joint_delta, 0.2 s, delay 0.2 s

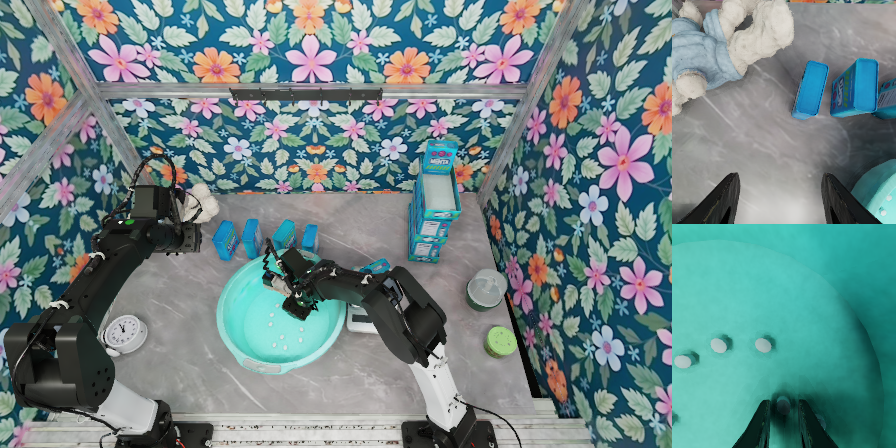R joints 46 121 82 -30 -7 -18, 316 47 17, 16 34 -93, 90 -43 0, 21. L joints 0 91 78 -42 0 0, 414 306 196, 57 1 -82, 1 -100 -1, 59. Camera -112 -61 905, 63 -1 -78, -1 -100 0

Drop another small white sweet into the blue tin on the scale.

R501478495499507519480 L500500500500500500501
